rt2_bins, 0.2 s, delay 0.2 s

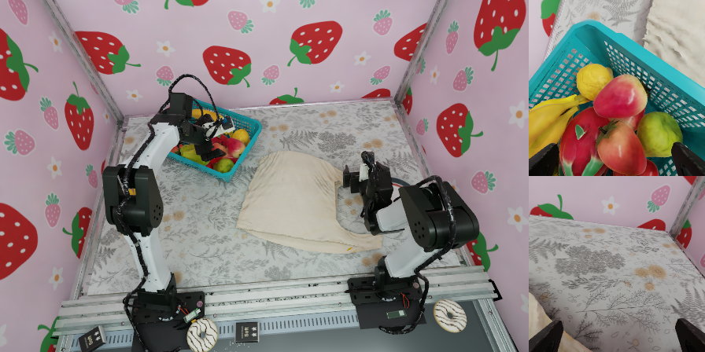R 368 -316 85, 96 -11 -27, -7 -98 16, 92. L 474 146 143, 37 -52 -77, -93 -21 -30, 92. Camera -164 27 900, 54 -2 -84, -8 -100 -2

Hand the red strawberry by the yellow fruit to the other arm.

0 128 128 128 128 128 128 0 134 120 113 125 126 127 0
